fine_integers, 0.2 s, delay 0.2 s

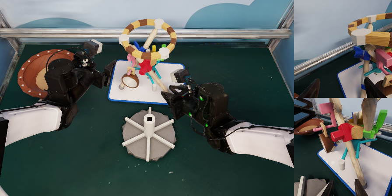R 403 -69 126, 74 59 -33, 62 -79 -2, 31. L 494 143 187, 89 -43 -12, -45 -88 -18, 75. Camera 4 10 703, 54 -1 -84, -1 -100 1
40288,-6873,12583,-21633,-7296,-15208,3117,49407,14293,18679,21201,-6924,19529,7522

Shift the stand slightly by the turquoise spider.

41031,-5582,11065,-21574,-7141,-15780,3216,49425,14283,18632,21204,-6926,19521,7508
